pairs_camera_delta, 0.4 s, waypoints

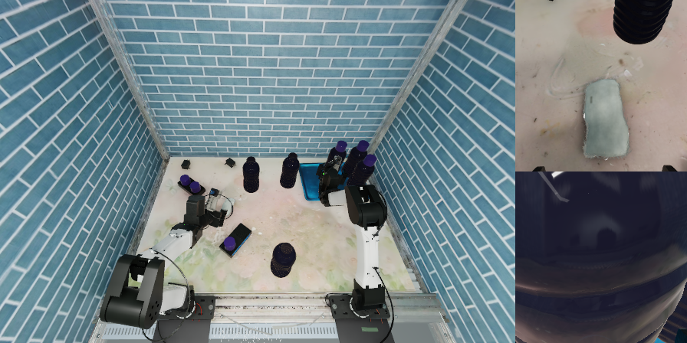R 393 -19 1086, 45 -56 70, 89 34 -30, 93. L -169 161 898, 29 -14 95, 92 30 -24, 72. Camera 882, 2 -65 -76

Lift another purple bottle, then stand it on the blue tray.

R: position x=-52 y=+10 z=-113 rotation rx=-8.4 ry=-6.0 rz=+0.7 grip=+1 | L: position x=+0 y=+1 z=+0 rotation rx=-0.3 ry=-0.1 rz=-0.1 grip=+1
